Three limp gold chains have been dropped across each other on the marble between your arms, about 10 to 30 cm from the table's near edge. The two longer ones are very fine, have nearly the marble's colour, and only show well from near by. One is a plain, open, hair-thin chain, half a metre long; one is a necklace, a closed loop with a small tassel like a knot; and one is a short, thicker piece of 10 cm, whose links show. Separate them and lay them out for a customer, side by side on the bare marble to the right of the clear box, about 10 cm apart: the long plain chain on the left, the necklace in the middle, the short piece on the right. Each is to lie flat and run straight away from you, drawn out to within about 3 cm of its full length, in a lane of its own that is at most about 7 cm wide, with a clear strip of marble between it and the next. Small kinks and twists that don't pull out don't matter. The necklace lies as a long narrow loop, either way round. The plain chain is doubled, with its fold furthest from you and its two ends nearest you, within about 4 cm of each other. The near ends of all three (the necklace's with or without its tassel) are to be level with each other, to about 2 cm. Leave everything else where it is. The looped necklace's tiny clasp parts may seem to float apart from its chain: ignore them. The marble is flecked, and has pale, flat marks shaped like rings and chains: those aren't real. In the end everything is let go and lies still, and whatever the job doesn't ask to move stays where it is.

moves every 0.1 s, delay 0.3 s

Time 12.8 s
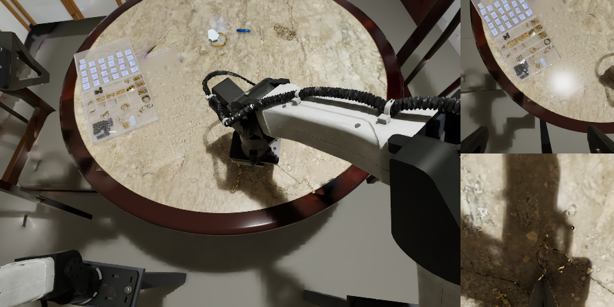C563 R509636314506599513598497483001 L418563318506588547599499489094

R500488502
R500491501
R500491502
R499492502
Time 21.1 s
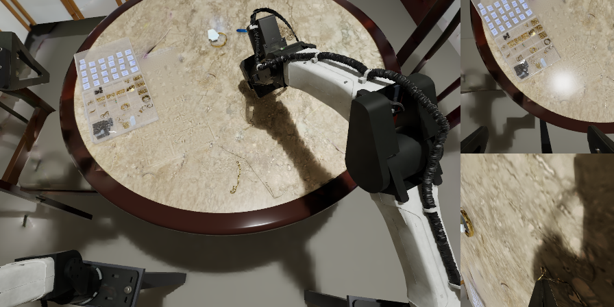C563 R508634378476578558543562434001 L418563318506588547599499489094

hold
hold
hold
hold
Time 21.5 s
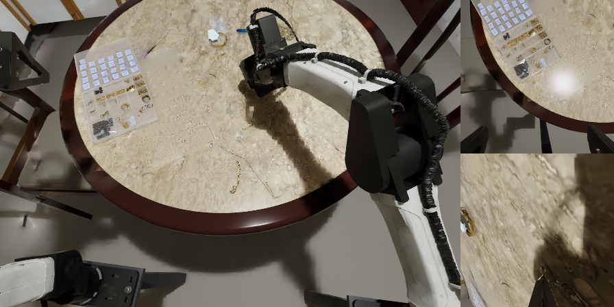C563 R508634378476578558543562435001 L418563318506588547599499489094

hold
hold
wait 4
R500498500
R500498500
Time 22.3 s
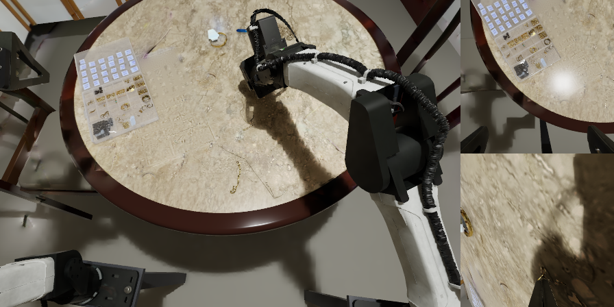C563 R508634378476578558543562434001 L418563318506588547599499489094

R500498500
R500497501
R500497501
R500497501
R500497501
R500497501
R499497500
R499497500500500500514 L509507499498498499500
R500497501500500500513 L518513499497496499500
R500498501500500501507 L533525497494493498492
R500498501 L540530497493489497492
R499497500 L547535497493485497485
R499498500 L550537498493481497489
R500484500502500501500 L553541499493478497485
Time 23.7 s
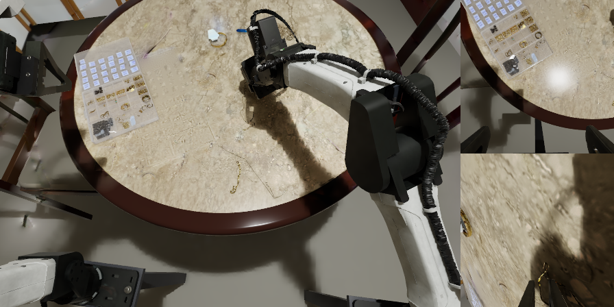C563 R508635378476578557543562434013 L426569317509591541599496488089

R502471499504500502500 L553544502492476498491
R518460488504495496500 L554548504491475498486
R534451476503491490500 L555549504491475499491
R553448465502485483500 L556548502491475499486
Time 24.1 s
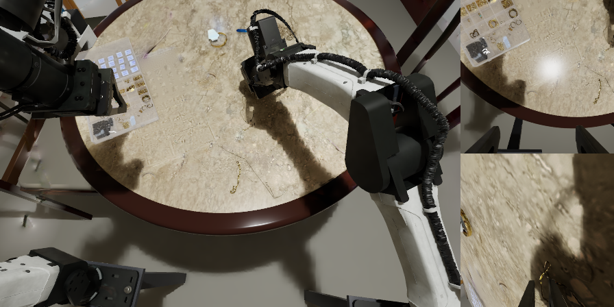C563 R508634378476578557543562434013 L446581314508595531600492497070

R567452459501481478500 L557548501491476499491
R574464451497478474500 L558548500491476500487
R575474446494476472500 L560545501492477500491
R572480442492473472500 L564539502493477499486
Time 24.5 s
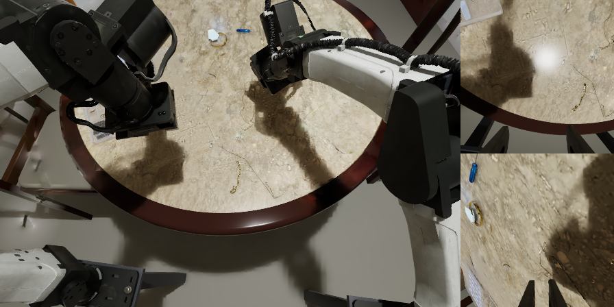C563 R517621371477579557554559440013 L466597313505598520599492515052

R571482439490472472500 L566535501493478498491
R571481438489471473500 L561530499492480498489
R571480437488470473500 L554528496491482499494
R565483439487472476500 L541522494492485500493
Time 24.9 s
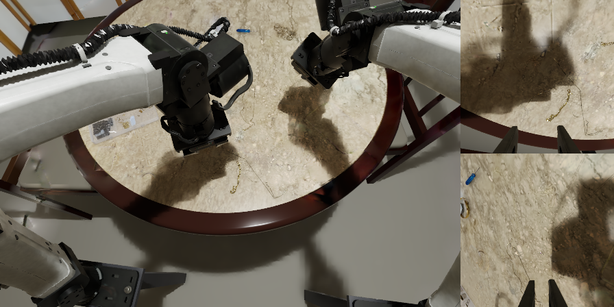C563 R540609357486585552577542452013 L485613312500600510594497533035

R558487441486473478500 L531517492492487502500
R546493449486477482500 L514510490493491503500
R536498455487480485500 L503506490494494504500
R522503466489486490500 L493504488494497505500
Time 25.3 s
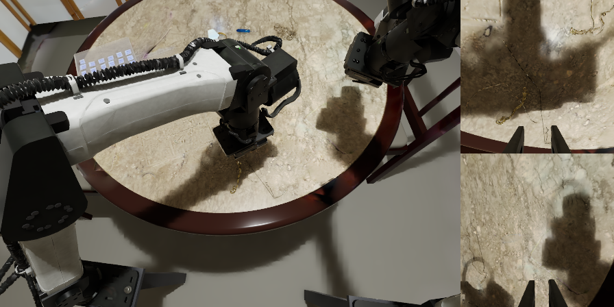C563 R562599343495590544593520470013 L504622314503600505588495546025

R512504476492491494500 L492503489494498506500
R506505482494495496500 L492503489495499506500
R505505486495497497500 L492504490495499506500
R505504487496499498500 L492505490495499505500
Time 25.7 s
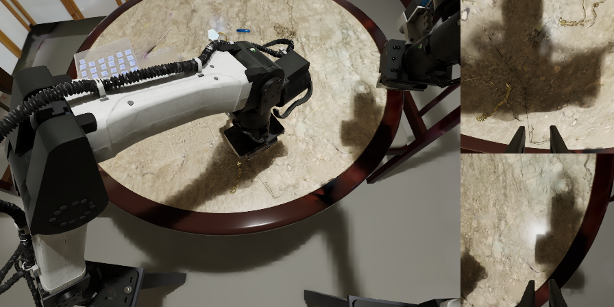C563 R572596334499593537599507485013 L508623314504600505586494551024

R505504488496499498500 L494504492496500504500
R505503490497500498500 L496502495497500503500
R504501494 L498500497
R503501497
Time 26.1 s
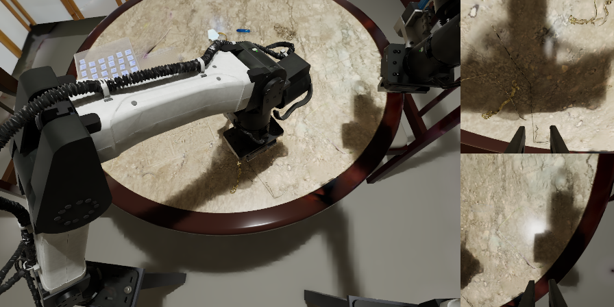C563 R572597332499594534599505489013 L506624313501600502585499552024

R502500499
R502501500
hold
hold
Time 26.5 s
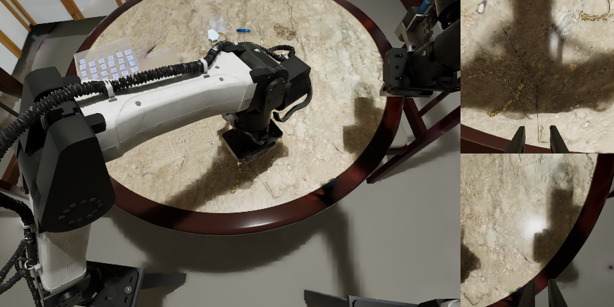C563 R572597330499595532599504489013 L506624311498600500585501552024

hold
hold
hold
L500512501
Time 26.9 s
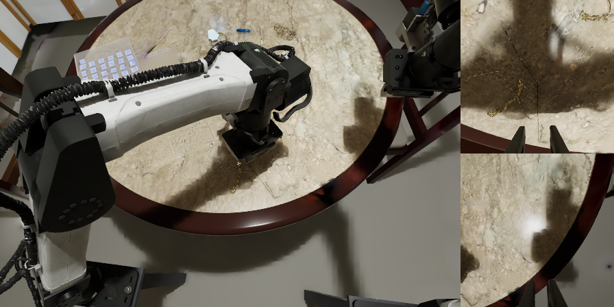C563 R573597330500595532599503489013 L506624311498600500585502552024

L500524501
L500530501
L501532502
L504528504
L505525505502500497500
L505524504502500497500
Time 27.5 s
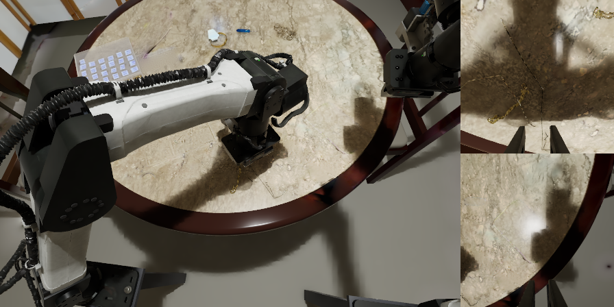C563 R573597330501595532599503489013 L504628310497600498585504552024

L504524504502500497500
L504519504
L504514504
L504509504
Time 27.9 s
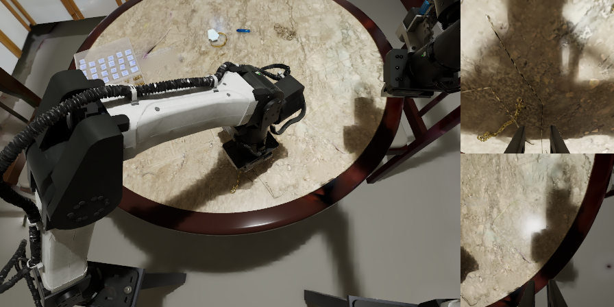C563 R573597330501595532599503489013 L504634311497600499585503552024

L503509504
L503509504502500498495
L503509504502500498495
L503509503501500499495
L502508502501500499495
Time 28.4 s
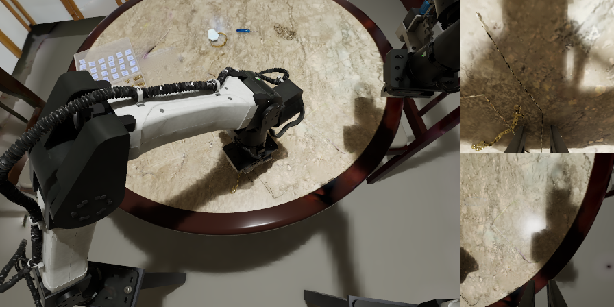C563 R573597330501595532599503489013 L505636311497600499585503552023

L500508501500500500495
L499508500500500500495
L499508499500500500495
L498508499500500501495
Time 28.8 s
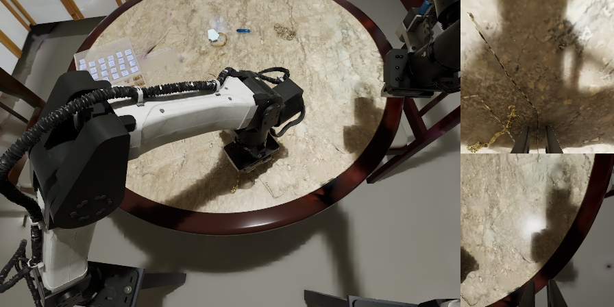C563 R573597330501595532599503489013 L505636311499600500585501552015

L497508499499500501495
L498508499499500501495
L498508499
L498508499
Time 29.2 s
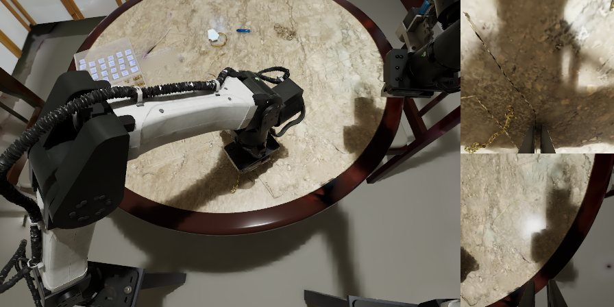C563 R573597330501595532599503489013 L506636311500600500585500552004

L498508499
L498508499
L498508499500500501508
L498508499
L498502499
L498496499
L499492501
L501489505499499501500
L503489510500497501500
L505489515500496501500
L504490516499495501500
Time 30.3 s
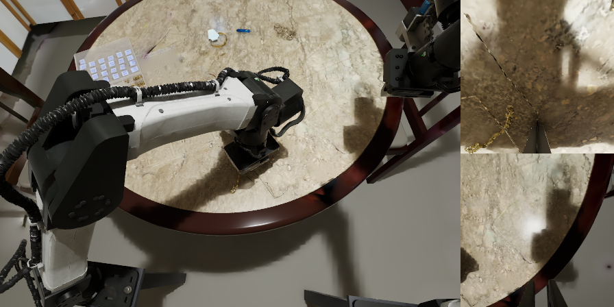C563 R573597330501595532599503489013 L506636311500600500585500552001

L502490518499494501500
L499491519499493502500
L498491519499492502500
L498492518499493502500
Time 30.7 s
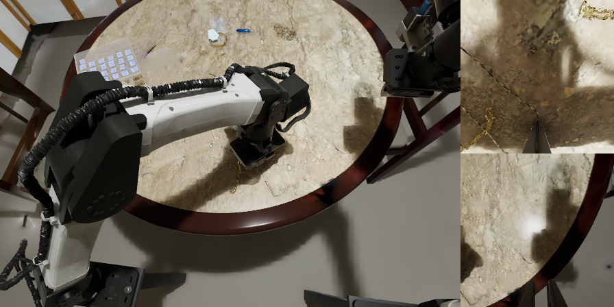C563 R573597330501595532599503489013 L509636315501600501585499553001

L498492518499493502500
L496492512499494503500
L494492507499496503500
L492492503498497503500
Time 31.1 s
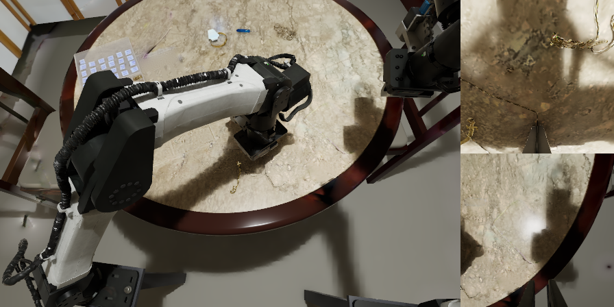C563 R573597330501595532599503489013 L512636320502600501581498558001

L492492502499498503500
L492492502499498503500
L492492502499498503500
L493492502499498502500
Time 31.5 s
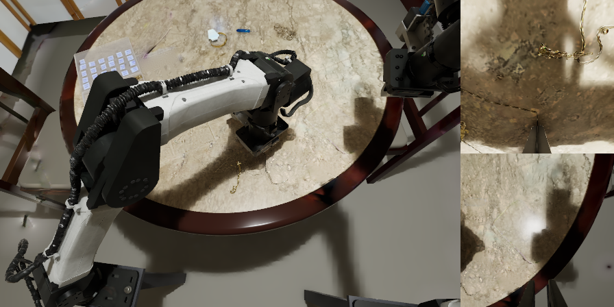C563 R573597330501595532599503489013 L512636322502600501580498560001

L494493502
L496495500
L499496500
L501496500
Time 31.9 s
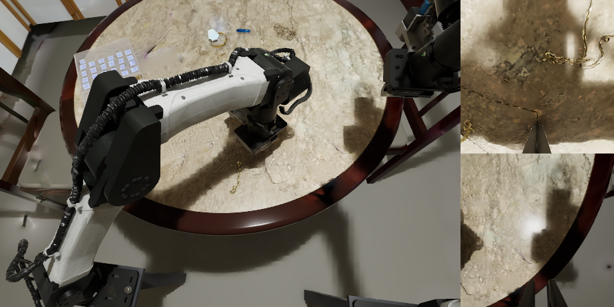C563 R573597330501595532599503489013 L511636323500600499579500561001

L502497501
L502498501
L502498501
L502498501
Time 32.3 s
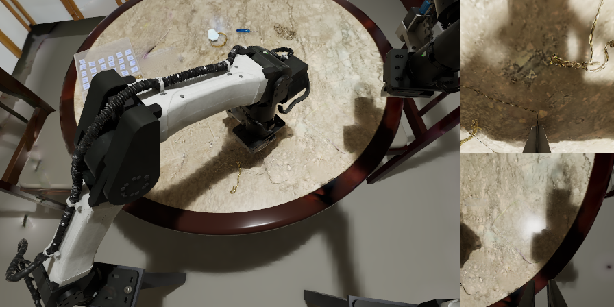C563 R573597330501595532599503489013 L510635323499600498578502562001

L501498501
L501498501
L501498502
L501498501
L501498501
L501498501
L501498502
L501498501501500500514
L501498501501500500513
L501498501501500500508
L501498501
L501498501
L501498501
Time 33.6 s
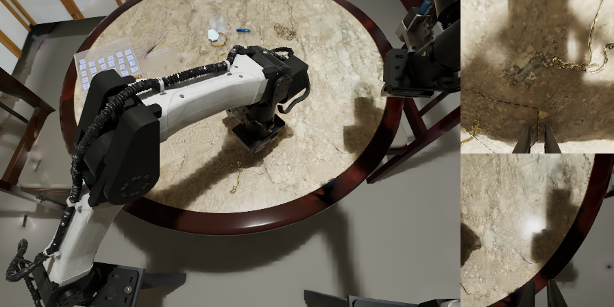C563 R573597330501595532599503489013 L510635323499600499578502562013

L501487500
L501476499
L501472495499507499500
L499474489498515500500
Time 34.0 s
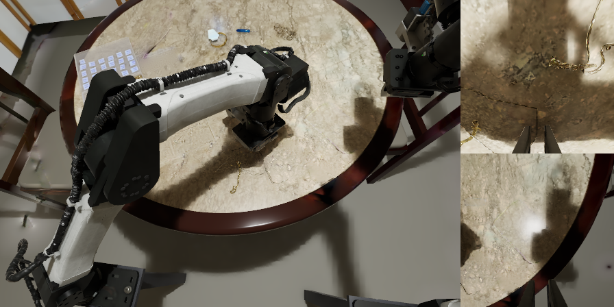C563 R573597330501595532599503489013 L510635323499600500578501562013

L499480481498530500500
L502480478499544498500
L507479474501553496500
L508483471501558496500
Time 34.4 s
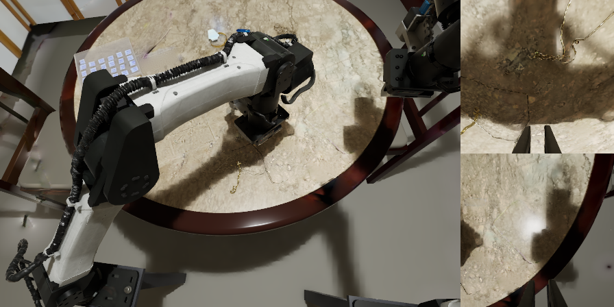C563 R573597330501595532599503489013 L511629324501600501581499558013

L510490471501560496506
L514494474502561494506
L515497475503562493505
L517497476504562492500
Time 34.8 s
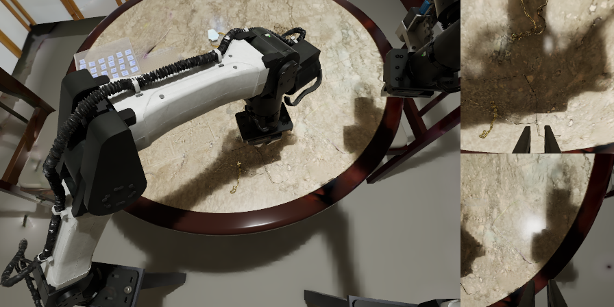C563 R573597330501595532599503489013 L513623319503600503599497517015

L519496476505562491500
L521497476506562490500
L521499476507562491500
L521501476508562490500
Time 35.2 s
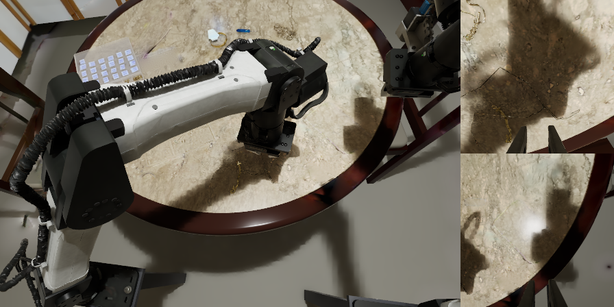C563 R573597330501595532599503489013 L515623312505600503592497462021

L522501477508562490506
L522501477509561490506
L520498484506545491500
L516497488503530492500
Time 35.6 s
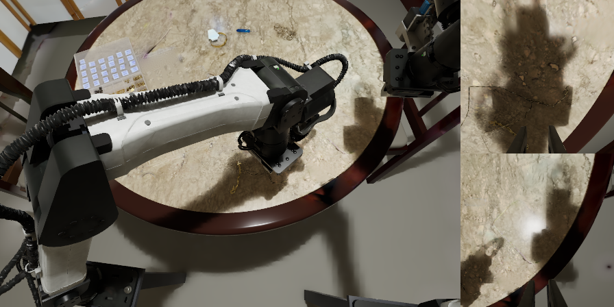C563 R573597330501595532599503489013 L517624305509600504558498418022

L512496493501517493500
L509496494500510493500
L508496493499507494500
L508496493498506494500
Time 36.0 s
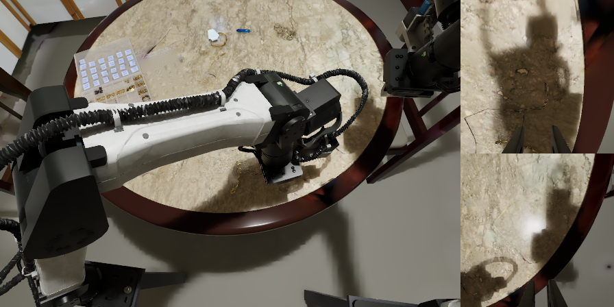C563 R573597330501595532599503489013 L520625301513599505522502403026

L507496494498505495500
L506498495499503496500
L503500496
L501501498
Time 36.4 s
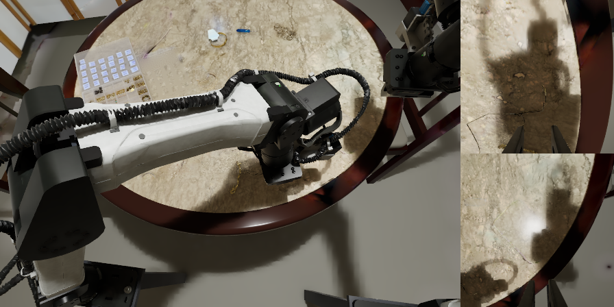C563 R573597330501595532599503489013 L521624301517599504517501401026

hold
hold
hold
hold
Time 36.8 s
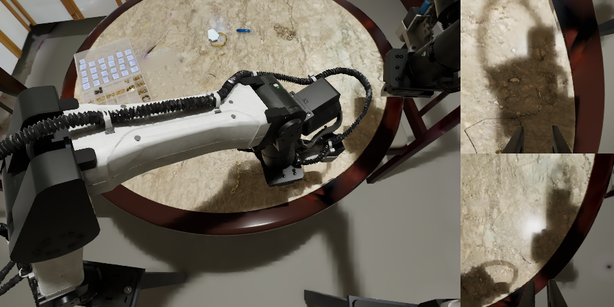C563 R573597330501595532599503489013 L523624300520598503514500401026

L500513501500498501500
L501525501500496501500
L501529501500496501500
L502530502500496501500
L503528503500496501500
L503530503500496501500
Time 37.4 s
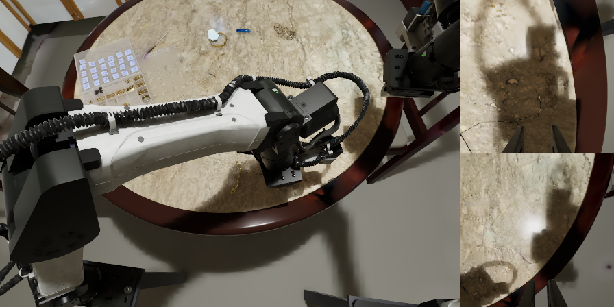C563 R573597330501595532599503489013 L522626299520598503514500401026

L501532502499497502500
L499535501499497503500
L499531501499497504500
L498529501498497504500
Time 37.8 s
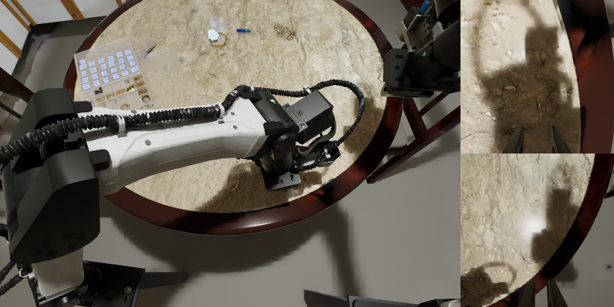C563 R573597330501595532599503489013 L523630300522597504515501401026

L498526501498497505500
L497524500498497505500
L496524500498497505495
L496524500498497505495
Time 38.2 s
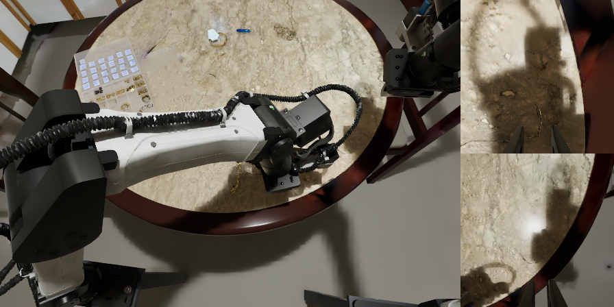C563 R573597330501595532599503489013 L524632300524597505515501401026

L496521500498497505495
L496514500499498504495
L497509500499499503495
L497509500499500503495
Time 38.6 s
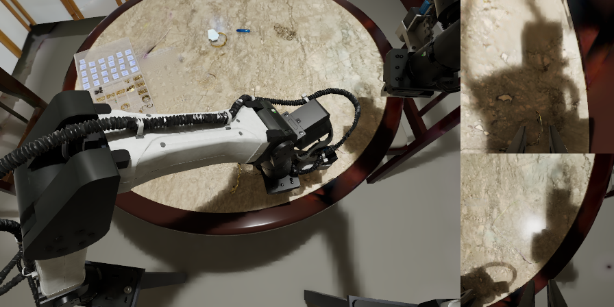C563 R573597330501595532599503489013 L524635300522597504517500401021

L497508500499500503495
L497508499499500503495
L496508499499500503495
L496508499499500502495
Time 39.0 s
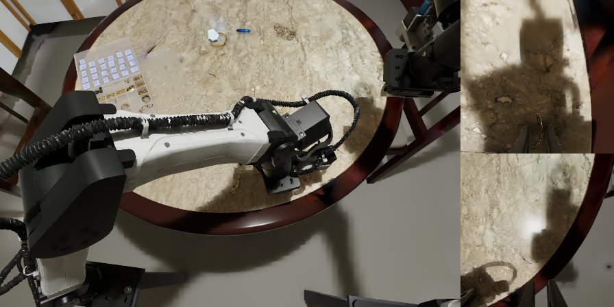C563 R573597330501595532599503489013 L524636300522598504518500402015

L495508499499500503495
L495508498499500503495
L495508497499500503500
L495508497
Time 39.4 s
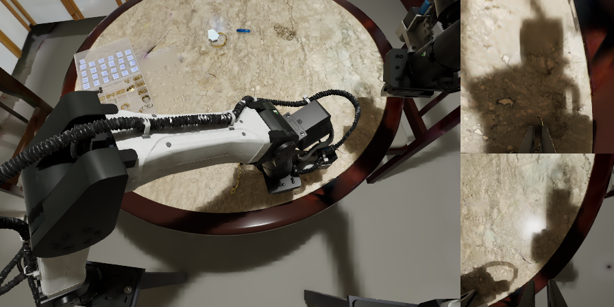C563 R573597330501595532599503489013 L524636301522597505518501402004

L495508497498500502500
L495508497498500503500
L495508497498500503508
L495508497498500503500
L495503497
L496497497
L496491498
L496485498
L496477497
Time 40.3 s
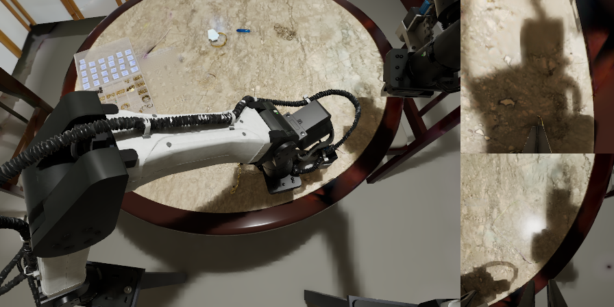C563 R573597330501595532599503489013 L524636301522597505518501402001

L496470497
L497470498
L499472499
L501474500501500497500
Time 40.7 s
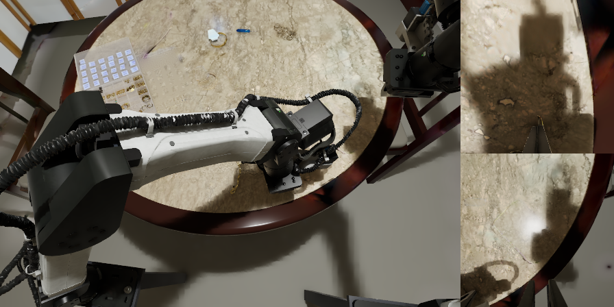C563 R573597330501595532599503489013 L524636300519598504518500402001

L502476501502500497500
L503475501502500496500
L503475501502500496500
L504476502502500496500
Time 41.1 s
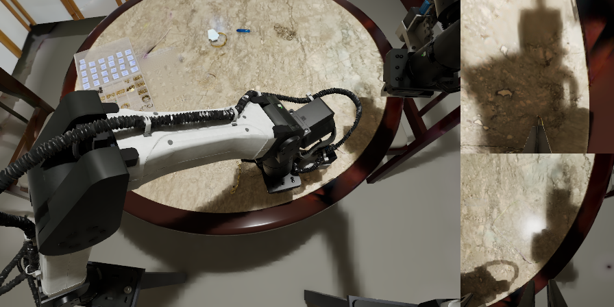C563 R573597330501595532599503489013 L523635300517599502518499402001

L505476502502500496500
L505478503502501495500
L504482502502500496500
L502489501501501497500
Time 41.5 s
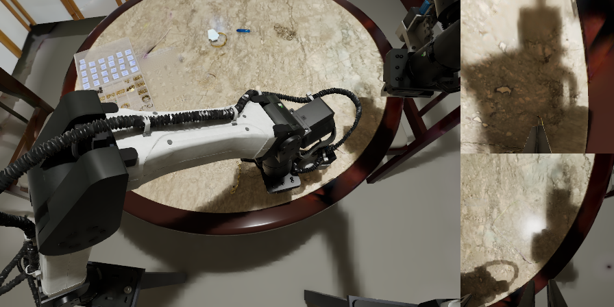C563 R573597330501595532599503489013 L522634300516599502518499402001

L501498500
L500503500
L500504500
L500504500
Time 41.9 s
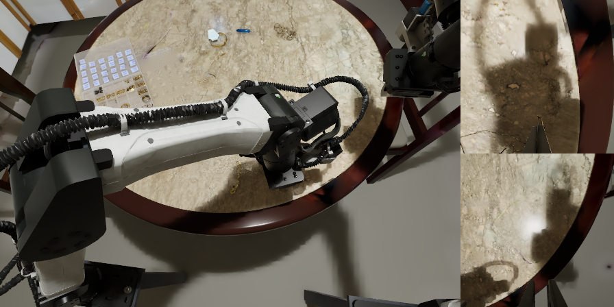C563 R573597330501595532599503489013 L523628300520598504518500402001

L500503500
L500503500
L500503500
L500503499
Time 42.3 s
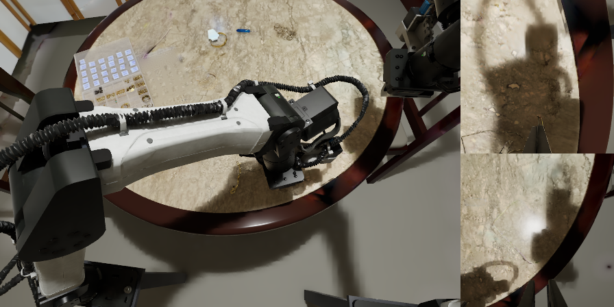C563 R573597330501595532599503489013 L523628300520598504518500402001

L500503499
L500503499
L500503500
L500503500
